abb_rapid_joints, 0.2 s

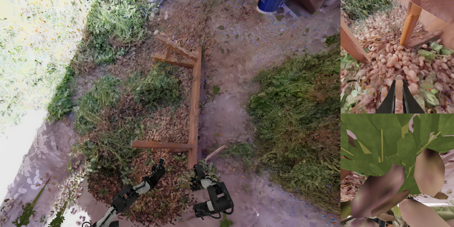R joints 7 91 21 -16 -25 100, 173 -266 81, 1 42 -91, -100 3 0, 31. L joints -57 144 79 26 -23 -14, 365 -86 71, 72 -40 -57, -51 -86 -5, 12. Camera 70 -101 1520, 44 -8 -89, -18 -98 0
T_ROB_R: MoveAbsJ [7.4,91.4,21.4,-15.6,-24.7,100.4], vmax, fine, tool0;
T_ROB_R: g_MoveTo 30.7;
T_ROB_L: MoveAbsJ [-57.2,144.0,79.5,26.4,-23.2,-13.6], vmax, fine, tool0;
T_ROB_L: g_MoveTo 12.1;

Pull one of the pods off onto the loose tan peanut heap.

T_ROB_R: g_MoveTo 0.0;
T_ROB_L: MoveAbsJ [-55.8,148.6,83.8,36.5,-24.5,-11.7], vmax, fine, tool0;
T_ROB_L: g_MoveTo 10.3;
